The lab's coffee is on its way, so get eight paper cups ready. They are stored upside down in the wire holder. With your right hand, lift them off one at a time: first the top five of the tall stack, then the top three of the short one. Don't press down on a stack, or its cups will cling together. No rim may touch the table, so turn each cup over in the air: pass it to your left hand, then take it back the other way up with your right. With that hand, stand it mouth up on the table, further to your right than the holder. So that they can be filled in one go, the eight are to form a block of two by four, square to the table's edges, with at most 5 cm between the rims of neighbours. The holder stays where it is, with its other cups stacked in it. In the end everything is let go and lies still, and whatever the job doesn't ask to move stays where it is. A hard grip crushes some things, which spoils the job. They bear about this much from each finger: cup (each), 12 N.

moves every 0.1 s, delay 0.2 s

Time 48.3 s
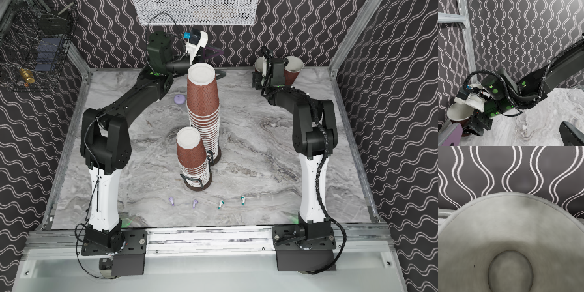C564 R550691424497554584600496506075 L506631382600501506506499400090

R503507501500501500516 L501505500
R503506500500501500516 L501505501
R503505500500501500510 L501504501
R503503500 L501503501
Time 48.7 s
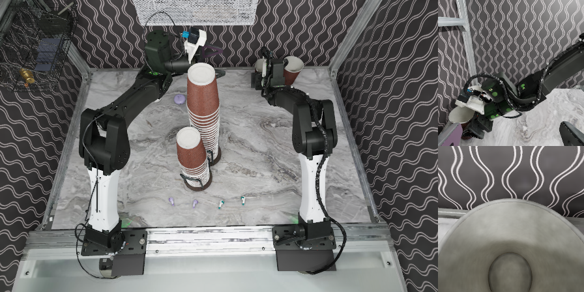C564 R550692424497554584600496506089 L505631382600501506506499400090

R503502500 L501503501
R502502500 L501503501
L501503501
L501503501
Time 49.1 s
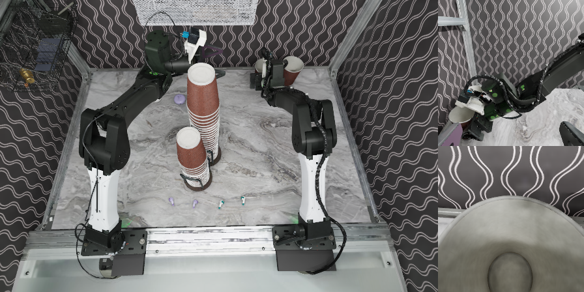C564 R550692424497554584600496506090 L505631382600501506506499400090

L501502501
L501502501
L501502501
L501502501
L501502501
L501502501
L501502501
L501502501
L501502501
L501502501
L501502500
R500497495 L501502501
R501493491
R502482478499501500500
R502463470500502500500
R501435457503503500500
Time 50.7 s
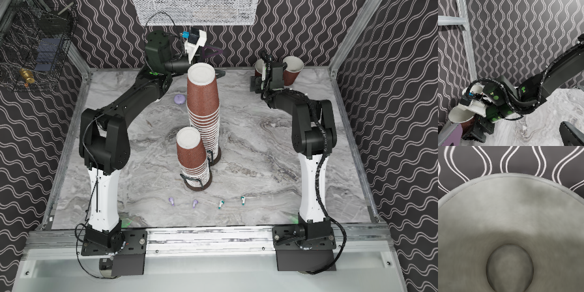C564 R550699420498559581600496506090 L505632382600501506506498400090

R500414451505503500500
R489409442506500501500
R480417437505498501500
R469427432504489503500
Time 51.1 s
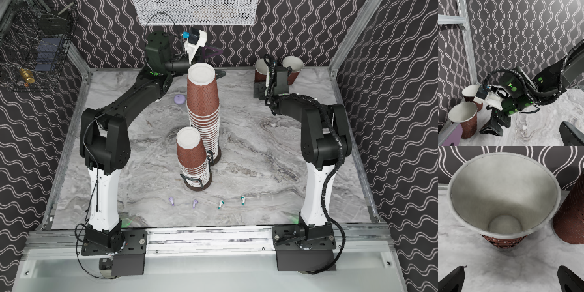C564 R552683404500559581600495503090 L505631382600501506506498400090

R462433431505482505500
R461431429509471508500
R458428428514462510500
R459429424517455512500
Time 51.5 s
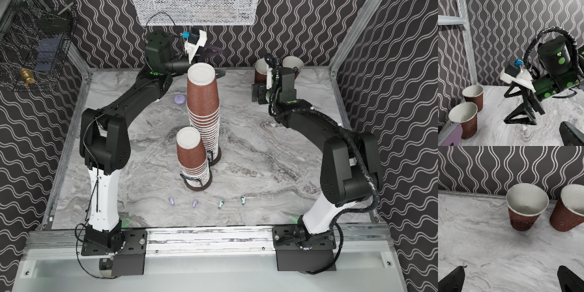C564 R543662383487554583599499515090 L505631382600501506506498400090

R458431421518450513500
R461432421519449514500
R461432420519449514500
R460437422516453513500
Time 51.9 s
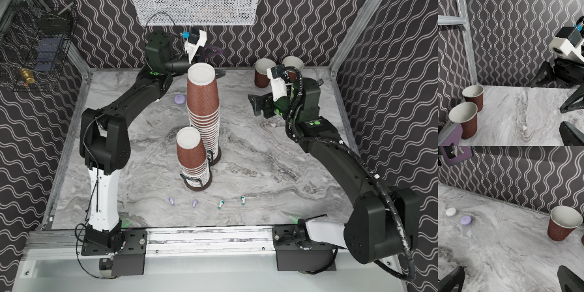C564 R533642361448536577584507554090 L505631382600501506506498400090

R460442424513457512500
R461448436509470509500
R461451448507481505500
R457454462506490503500
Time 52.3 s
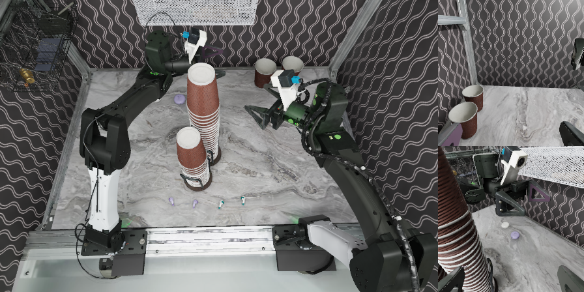C564 R524624342419517556557505582090 L505631382600501506506498400090

R457454474507496502500
R467468484505498501500
R477480490503497501500
R490489497
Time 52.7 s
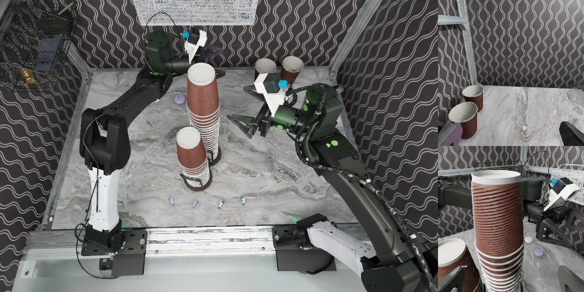C564 R508613331412511545546501589090 L505631382600501506506498400090

R496491498
R499486496
R499484494503499501500
R500484494503499501500
